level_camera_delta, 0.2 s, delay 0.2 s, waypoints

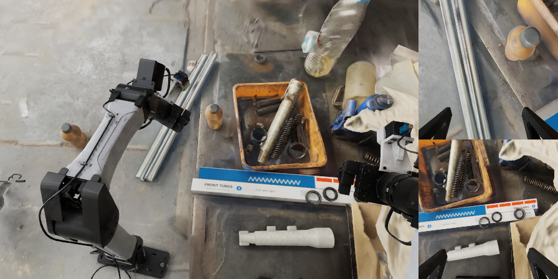R 325 519 152, 9 89 45, 98 0 -20, 95. L -103 671 394, 28 89 36, 82 -3 -57, 85. Camera 820, 0 91 42, 100 0 0

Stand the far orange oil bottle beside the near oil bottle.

R500500500 L568505519503510500501
